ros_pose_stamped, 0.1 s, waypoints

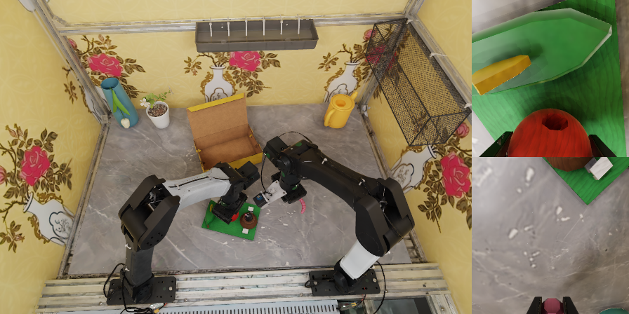R 250 -147 104, -2 -1 -100, 90 44 -2, 15. L 230 33 36, -1 2 -100, 81 -59 -2, 57. Camera -122 11 919, 55 0 -84, -3 -100 -2
right_pose: {position: {x: 0.2501, y: -0.1474, z: 0.1042}, orientation: {x: -0.527, y: -0.850, z: 0.007, w: 0.006}}
right_gripper: {position: 0.0152}
left_pose: {position: {x: 0.2297, y: 0.0331, z: 0.0358}, orientation: {x: -0.891, y: -0.454, z: 0.001, w: 0.010}}
left_gripper: {position: 0.0572}

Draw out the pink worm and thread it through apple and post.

right_pose: {position: {x: 0.2502, y: -0.1479, z: 0.1046}, orientation: {x: -0.529, y: -0.849, z: 0.008, w: 0.006}}
right_gripper: {position: 0.0000}
left_pose: {position: {x: 0.2286, y: 0.0330, z: 0.0303}, orientation: {x: -0.890, y: -0.456, z: 0.003, w: 0.007}}
left_gripper: {position: 0.0472}
